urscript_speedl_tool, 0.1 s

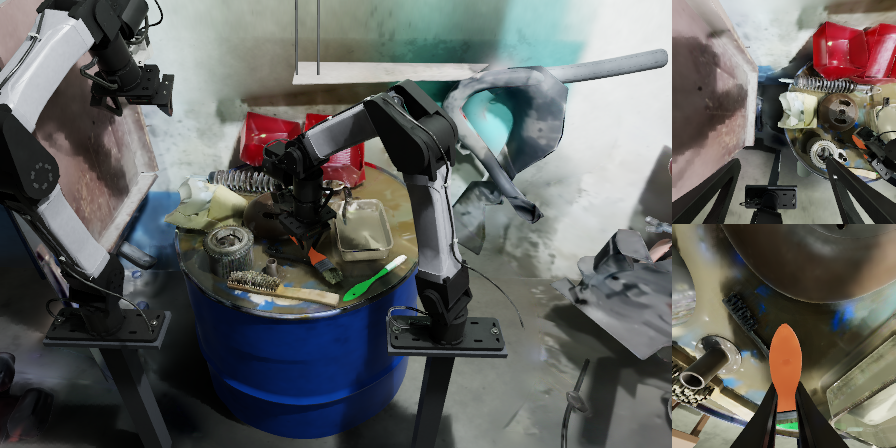R -59 749 819, -4 100 2, 77 1 64, 19. L -361 471 899, 1 89 46, 100 0 -2, 92. Camera 790, 0 64 77, 100 0 0

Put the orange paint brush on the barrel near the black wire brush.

speedl(in_tool([-0.014, 0.002, 0.018, -0.02, -0.16, -0.05]), a=5) # right
rq_move(235) # right
speedl(in_tool([0.000, 0.000, 0.000, 0.00, 0.00, 0.00]), a=5) # left
rq_move(0) # left
